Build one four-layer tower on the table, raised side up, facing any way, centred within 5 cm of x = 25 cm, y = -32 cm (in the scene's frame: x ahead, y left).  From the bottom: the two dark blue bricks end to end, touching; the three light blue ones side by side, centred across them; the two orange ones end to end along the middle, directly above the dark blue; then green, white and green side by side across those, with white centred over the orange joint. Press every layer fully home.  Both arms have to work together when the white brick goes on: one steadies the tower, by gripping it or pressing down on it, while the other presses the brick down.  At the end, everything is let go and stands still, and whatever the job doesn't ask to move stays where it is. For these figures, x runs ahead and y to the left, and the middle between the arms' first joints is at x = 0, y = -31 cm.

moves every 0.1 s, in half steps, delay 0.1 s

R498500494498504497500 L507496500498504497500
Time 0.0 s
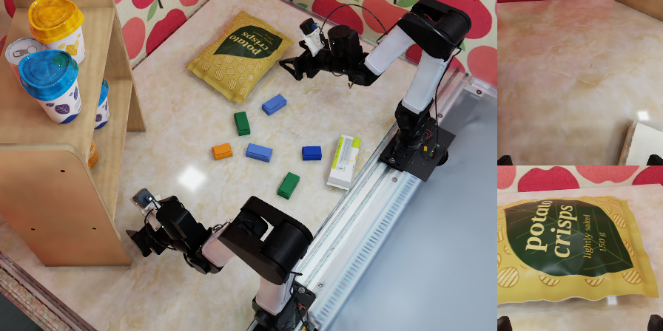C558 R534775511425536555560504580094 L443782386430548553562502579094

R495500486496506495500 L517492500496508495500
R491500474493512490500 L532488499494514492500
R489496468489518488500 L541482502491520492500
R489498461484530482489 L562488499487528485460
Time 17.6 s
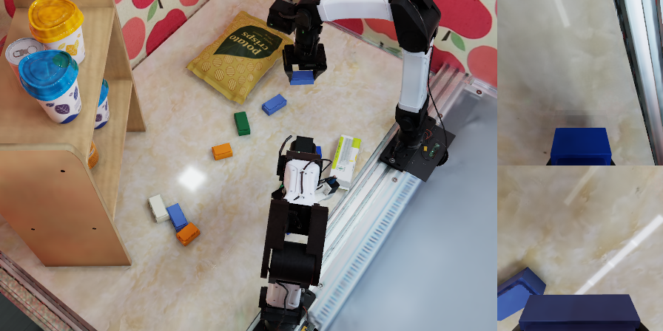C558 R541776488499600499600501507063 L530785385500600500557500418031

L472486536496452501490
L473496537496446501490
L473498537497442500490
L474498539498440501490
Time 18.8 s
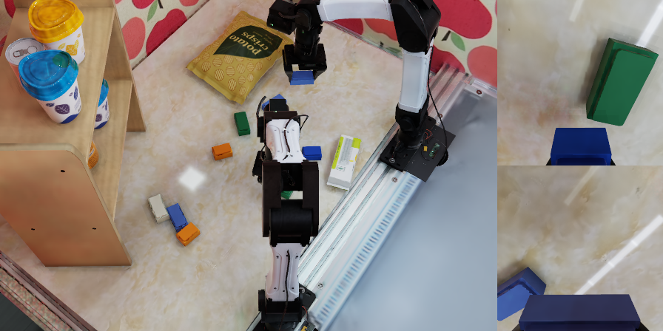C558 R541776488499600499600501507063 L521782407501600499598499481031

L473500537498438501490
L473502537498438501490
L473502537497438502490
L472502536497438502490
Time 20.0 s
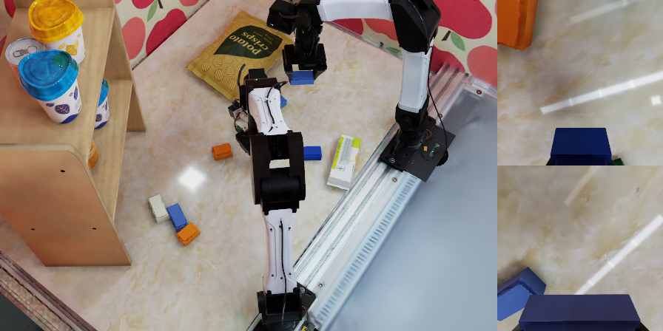C558 R541776488499600499600501507063 L512782430502600500580498560031

L473532520495468504490
L477530512495476504490
L479530508497484502490
L481528504498488504490
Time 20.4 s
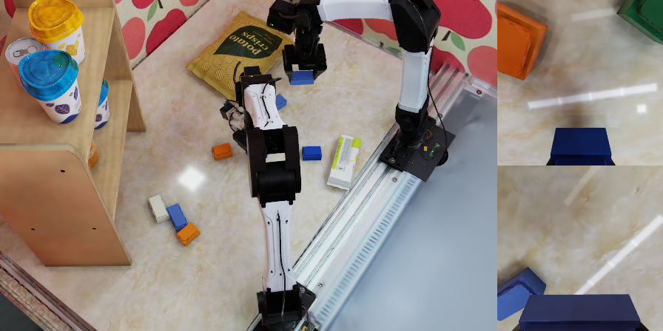C558 R541776488499600499600501507063 L510786434503600499571499570031

L484526502500492503490
L486528501500494503490
L485530496498494504490
L485534493495496504490
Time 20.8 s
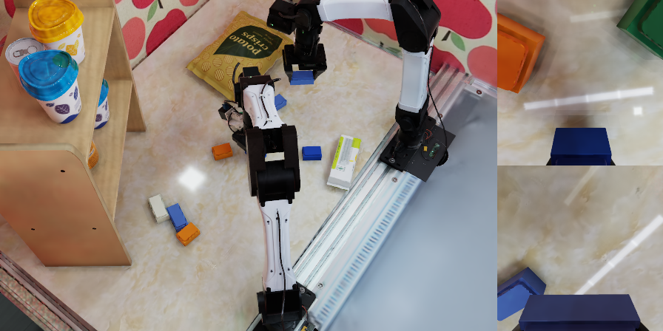C558 R541776488499600499600501507063 L510788435503600500570498572031

L486538491495496504490
L486534491495496504490
L486528491495496504490
L485522493498496504490
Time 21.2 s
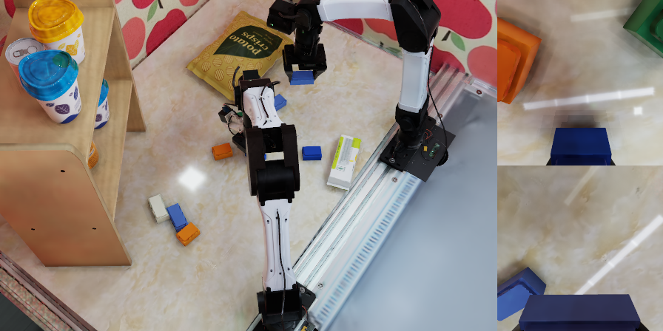C558 R541776488499600499600501507063 L510790435503600499569498572031

L484520492498496504490
L486518491495496504490
L486514491495496504490
L487512492496496505490
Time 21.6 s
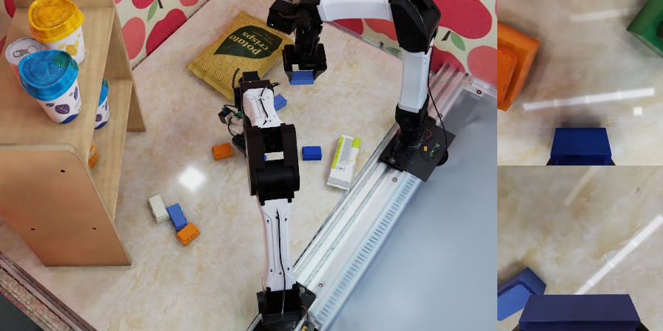C558 R541776488499600499600501507063 L510792435503600499569498572031

L490510493
L494508495
L495504496
L495504496
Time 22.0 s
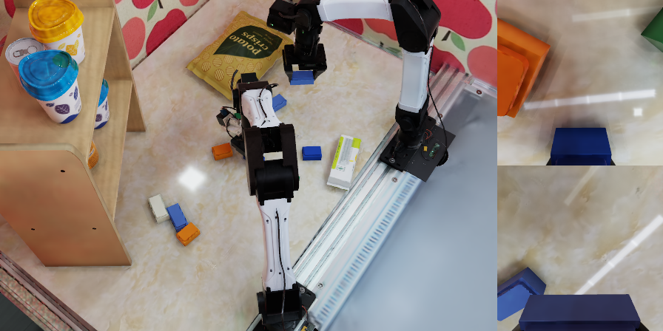C558 R541776488499600499600501507063 L509792435502600499568499573031

L495504496
L495504496
L495504496
L495504496
L495504496
L495504496
L496504495
L496504495
L500502497498500501533
L503500498499500498533
L504496499499500498523
L508486504
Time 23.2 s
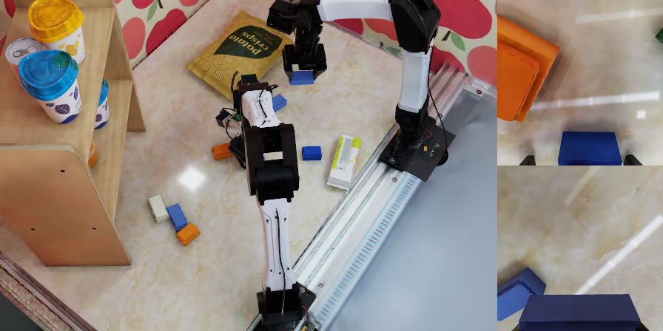C558 R541776488499600499600501507063 L508793434500600498568502573062

L509476506
L510466507502502493500
L513446508502500493500
L514426512505500494500
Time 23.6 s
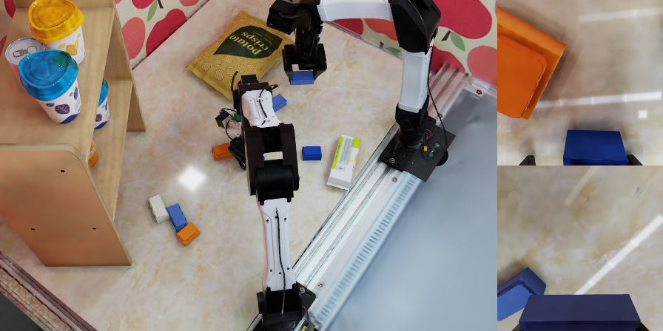C558 R541776488499600499600501507063 L508793433500600496568503574062

L531424512505494494500
L548428507504490495500
L568440505502478493500
L586446506504470495500
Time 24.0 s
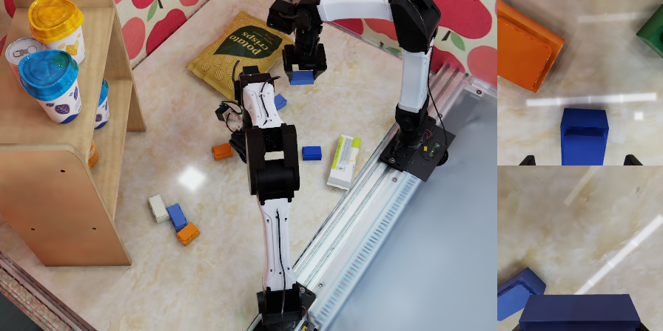C558 R541776488499600499600501507063 L509787435499600496564503576062

L593456508505460494500
L590462511506452495500
L585466512506446495500
L584470513506442495500
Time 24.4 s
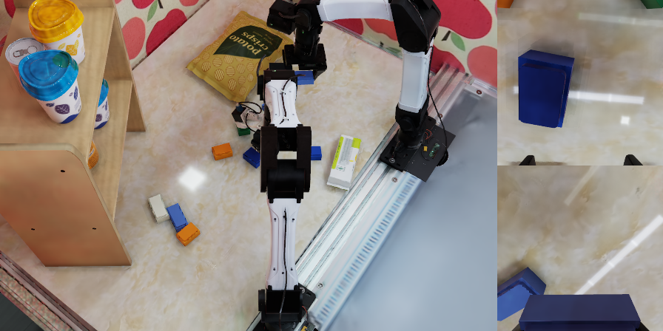C558 R541776488499600499600501507063 L522785435499600496551504586062

L584474513506442495488
L580482511504444495488
L560486508501456494493
L554488505501462494500
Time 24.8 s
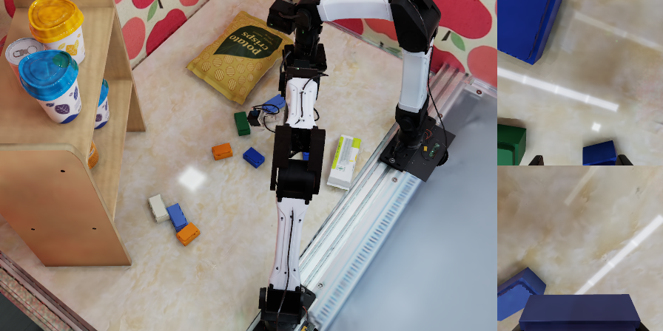C558 R541776488499600499600501507063 L534784437499600498528502596051

L547486503501466494500
L547484503501468494500
L545484504501476494500
L540484503501480494500
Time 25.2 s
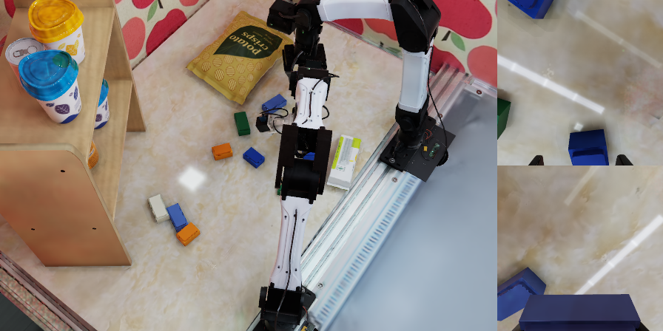C558 R541776488499600499600501507063 L539784438499600498511502599051

L534484500499482496500
L532484499499484496500
L533484501499486496500
L529484499498490494500
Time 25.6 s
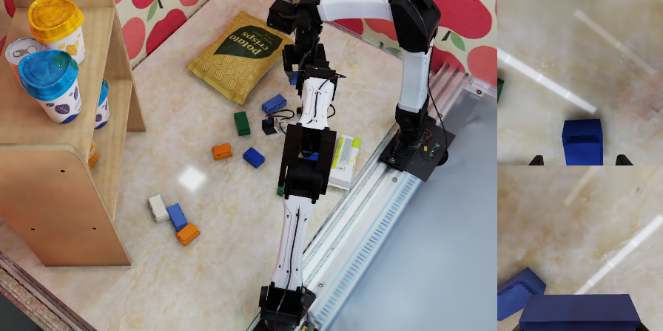C558 R541776488499600499600501507063 L542785438498600498502502600051

L529484499498492494500
L528484497498492494500
L525484497498494494500
L522484496500498493500
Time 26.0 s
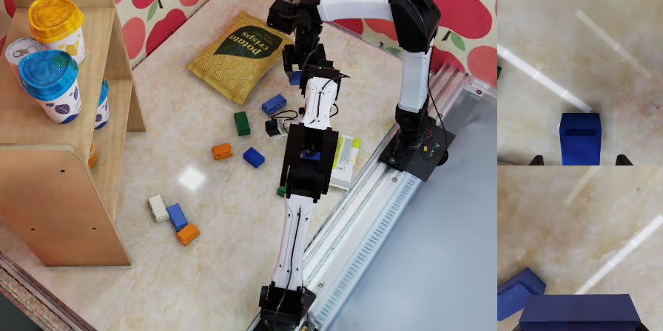C558 R541776488499600499600501507063 L544785439498600498497502600051

L519484496500500493500
L518484497500500493500
L518484497500502493500
L518484497500502493500
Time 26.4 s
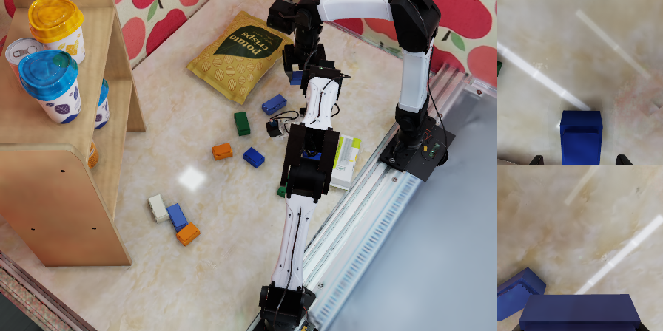C558 R541776488499600499600501507063 L545785439498600498495502600051

L515486497
L510490497
L506492498
L503492500
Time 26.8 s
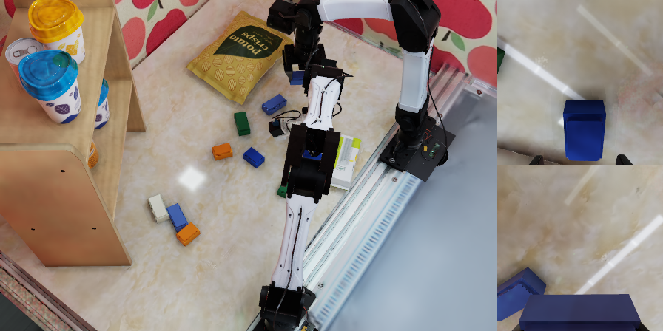C558 R541776488499600499600501507063 L547784438501600497496503600051

L501494502
L498496501
L498496501
L498496501
L498496501
L498496501
L498496501
L498496501
L498496501
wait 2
L500502503
L500508503
L501522504
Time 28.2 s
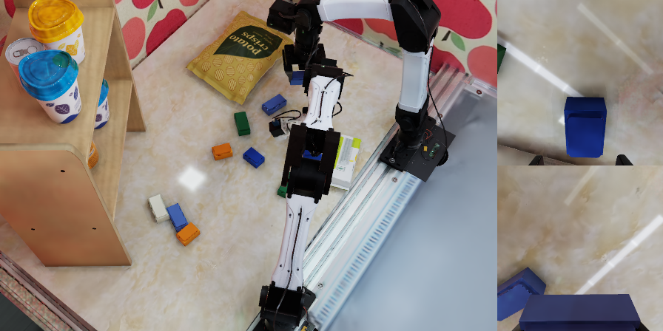C558 R541776488499600499600501507063 L547783438501600497496503600051

L500532503501502502500
L500534503
L500532503
L499528506
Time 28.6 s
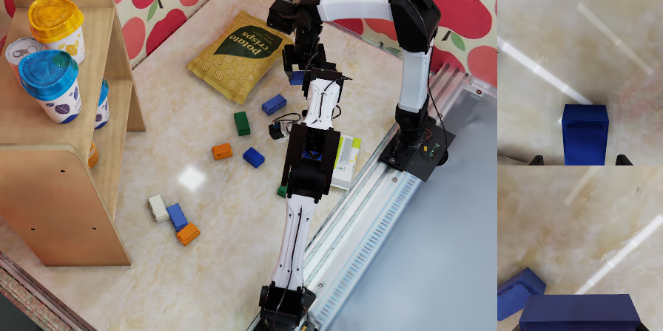C558 R541776488499600499600501507063 L547787438501600498496502600051

L500530503
L500528503
L498530501
L498530501
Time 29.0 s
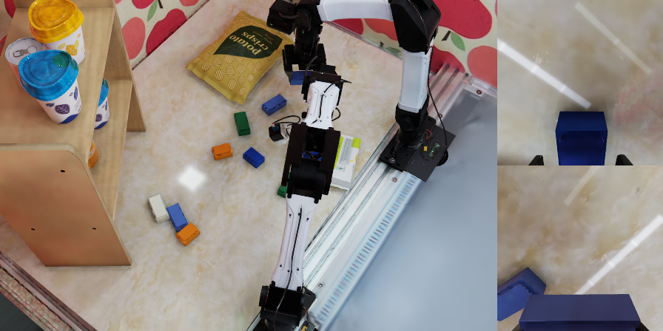C558 R541776488499600499600501507063 L547789439502600499496501600051

L499526498
L499524498
L498520497
L498518497
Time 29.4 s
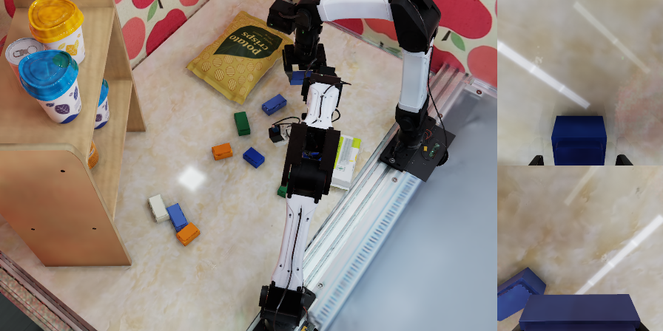C558 R541776488499600499600501507063 L547790439502600500496500600051

L498518497
L496518495
L498518497
L498516497
L498514497
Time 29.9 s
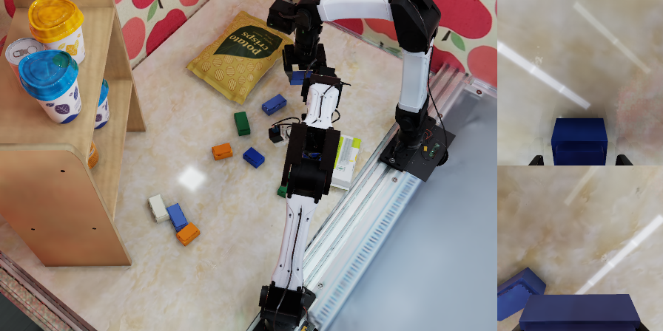C558 R541776488499600499600501507063 L547790439502600500496501600051

L499514498
L500514497
L500510497
L500506497
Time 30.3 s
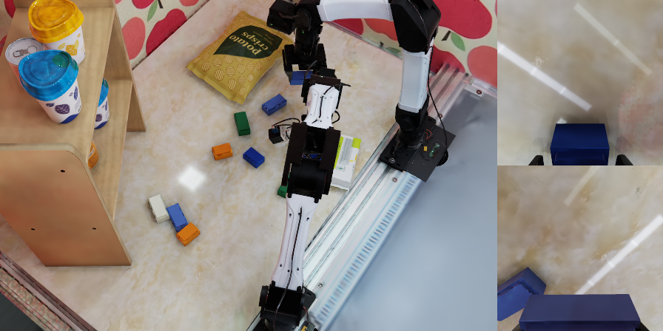C558 R541776488499600499600501507063 L547792439501600499497501600051

hold
hold
L500498500500500500467
L500498500500500500467
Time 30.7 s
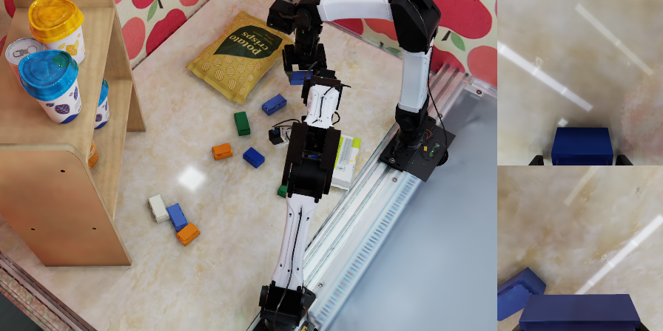C558 R541776488499600499600501507063 L547793438501600498497502600044

L500498500500500500482
L500498500500500500488
L500498500500500500488
L500498500500500500488
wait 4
L497486500
L494476499500502500490
L482462493500510500490
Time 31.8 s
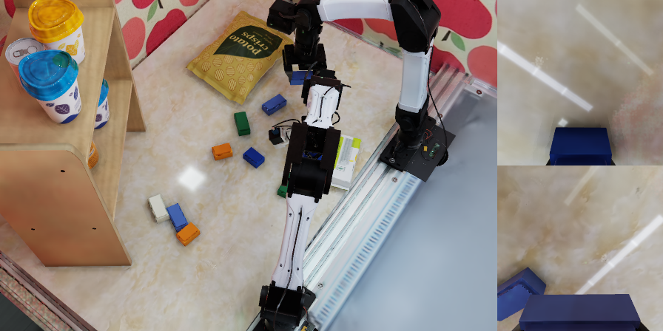C558 R541776488499600499600501507063 L547792438501600498497502600031

L470450490502518499490
L455448483502530499490
L444442481506538498490
L438444476506544498490
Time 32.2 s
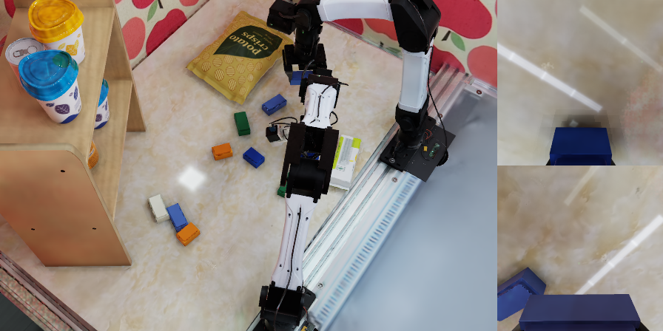C558 R541776488499600499600501507063 L544790436500600495507505600031

L439452475506550498490
L443460477506556498490
L446464477506558498490
L447466482508558497490
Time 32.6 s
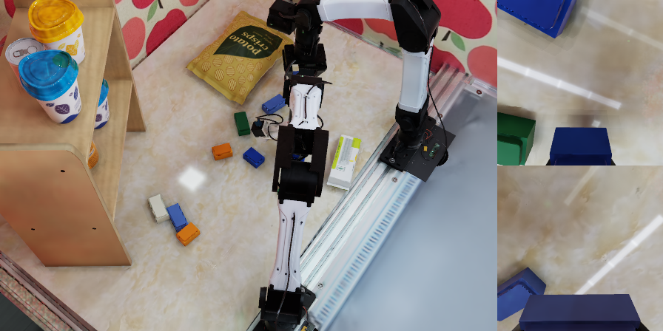C558 R541776488499600499600501507063 L535787431500600494529506596031

L445464486510558497490
L446464487510556497490
L451466491510550497490
L465470496512538499490
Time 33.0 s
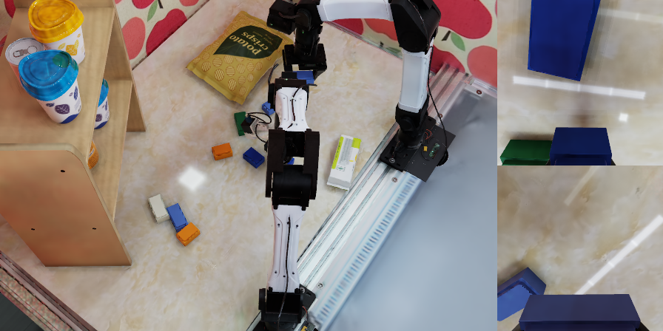C558 R541776488499600499600501507063 L526785427501600493553506585031

L473476497512528499490
L476480498512520499490
L476482501512516499490
L475482503512512499490
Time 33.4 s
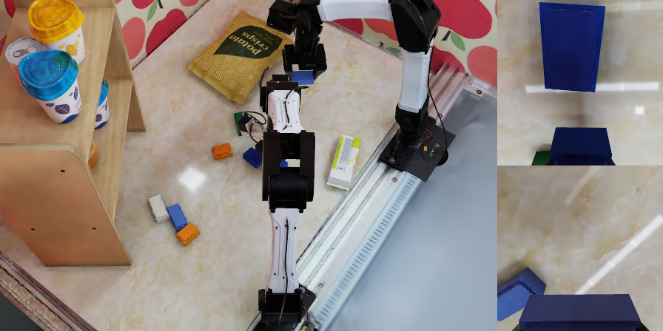C558 R541776488499600499600501507063 L522785425501600493564505576031

L483478507512508499490
L487482509512506499490
L489486508513504501490
L488492507512502499490
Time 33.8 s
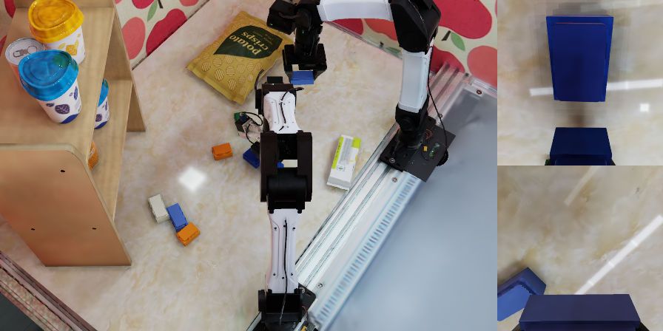C558 R541776488499600499600501507063 L521786424501600493568505573031

L489488508512500499490
L489480513513498501490
L492478513513498501490
L494476512512498499490
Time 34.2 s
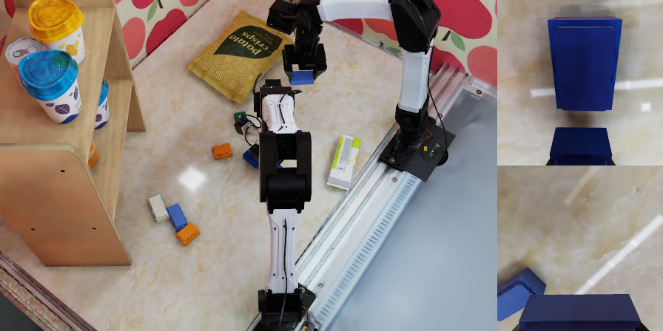C558 R541776488499600499600501507063 L520788424501600493569504573031

L494476509510498500490
L494476509510498500490
L494478509510500500490
L496486505507500500490
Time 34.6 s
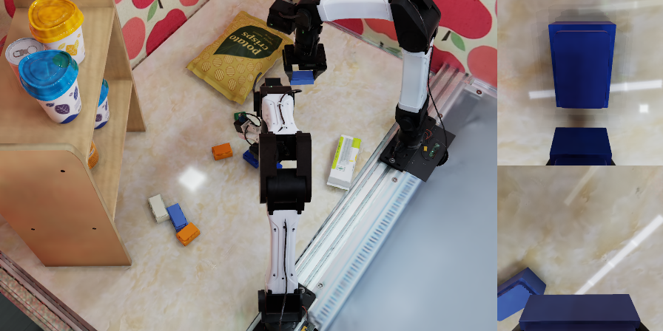C558 R541776488499600499600501507063 L520786424501600496568503573031

L498496504
hold
L502504499
L502504499
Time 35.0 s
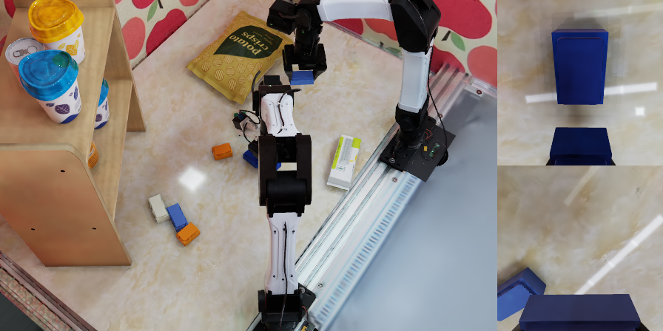C558 R541776488499600499600501507063 L519784425501600498568501573031

L502504499
L502504499
L502504499
L502504499
L502504499
L502504499
L502512499
L500520500
L500530500
L501534502
L500530503
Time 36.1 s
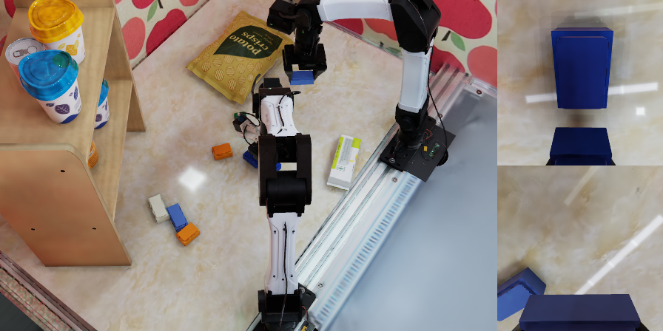C558 R541776488499600499600501507063 L519786425501600498568501573031

L501530504
L501530504
L500532503
L498530504
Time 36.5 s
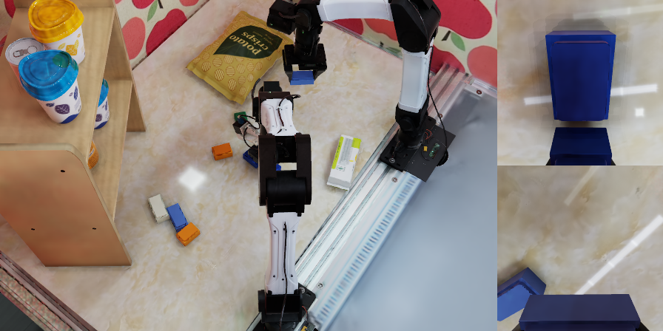C558 R541776488499600499600501507063 L519789425501600499569500573031

L495526506
L493520508
L492518506
L493514508
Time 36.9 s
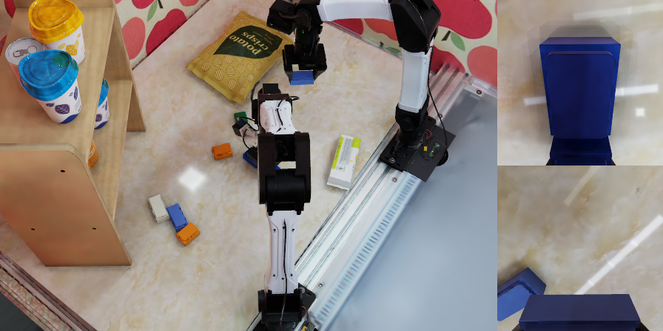C558 R541776488499600499600501507063 L518791425501600499569500573031

L494510509
L496508508
L497506510
L497506510
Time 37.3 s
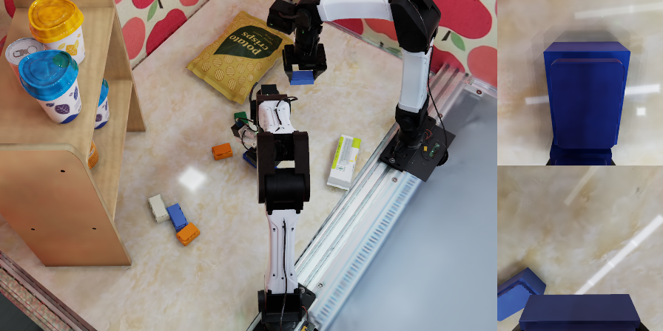C558 R541776488499600499600501507063 L518792425501600498569501573031

L499506508
L499506508
L499504508
L499502506
hold
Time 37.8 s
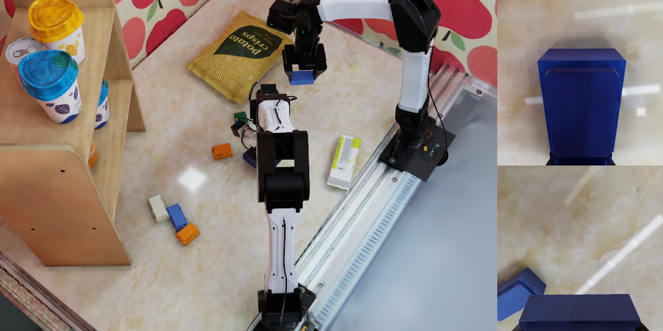C558 R541776488499600499600501507063 L518793426501600498569501573031

hold
hold
L502500499500500500533
L503500498499500498533
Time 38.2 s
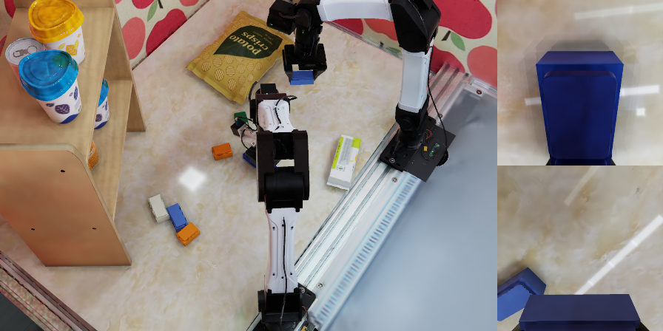C558 R541776488499600499600501507063 L518793426501600498569501573036

L503496498499500498523
L503492498
L503482498
L503474498
